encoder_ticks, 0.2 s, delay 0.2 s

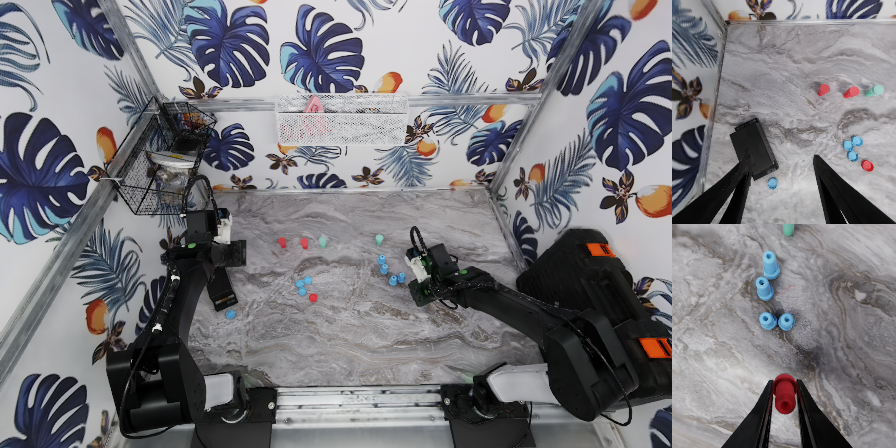R joints 25 77 41 -28 1 1, 276 -182 74, 41 17 -90, 39 -92 0, 24. L joints 7 75 60 -39 4 6, 344 338 184, 59 2 -81, 2 -100 -2, 65. Camera -130 45 881, 63 0 -77, -1 -100 -2
2330,2922,2519,1729,2060,2059,24,2127,2902,2727,1610,2088,2113,65

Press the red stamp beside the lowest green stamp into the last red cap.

2460,3018,2623,1718,2079,2109,9,2134,2870,2711,1586,2108,2120,66
